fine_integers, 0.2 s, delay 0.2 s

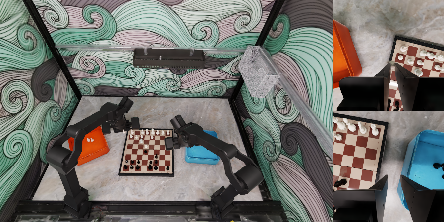R 296 -148 86, 33 5 -94, 16 -99 1, 23. L 368 169 109, 25 6 -97, 22 -98 0, 6. Camera -140 -52 867, 65 -2 -76, 0 -100 2
29612,-14845,8599,-30654,-2550,-5272,2286,36753,16938,10887,-30685,-3355,-3941,558

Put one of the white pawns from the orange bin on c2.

33435,-26038,8471,-30792,-1456,-5362,2434,37326,5620,10106,-30765,7188,-4142,0
